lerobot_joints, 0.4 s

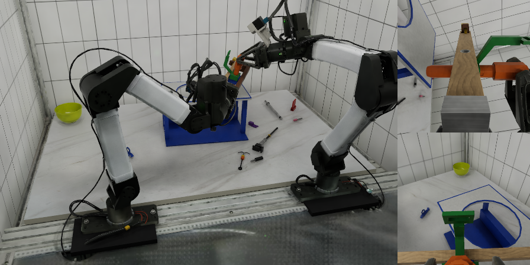R joints 12 63 62 -20 -45 -15, 299 -121 334, 50 83 -26, 85 -52 -1, 42. L joints -75 83 42 42 -46 -75, 219 -58 263, 87 -50 0, -13 -22 97, 24. Camera -759 259 685, 85 -19 -49, -22 -98 0
{"right_j1.pos": 12.2, "right_j2.pos": 63.5, "right_j3.pos": 61.7, "right_j4.pos": -19.6, "right_j5.pos": -44.6, "right_j6.pos": -15.3, "right_grip.pos": 46, "left_j1.pos": -74.8, "left_j2.pos": 83.5, "left_j3.pos": 41.9, "left_j4.pos": 41.9, "left_j5.pos": -45.6, "left_j6.pos": -74.6, "left_grip.pos": 26}

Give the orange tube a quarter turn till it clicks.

{"right_j1.pos": 12.5, "right_j2.pos": 63.8, "right_j3.pos": 61.3, "right_j4.pos": -19.8, "right_j5.pos": -45.0, "right_j6.pos": -15.7, "right_grip.pos": 46, "left_j1.pos": -74.8, "left_j2.pos": 83.5, "left_j3.pos": 41.9, "left_j4.pos": 41.9, "left_j5.pos": -45.6, "left_j6.pos": -74.6, "left_grip.pos": 0}
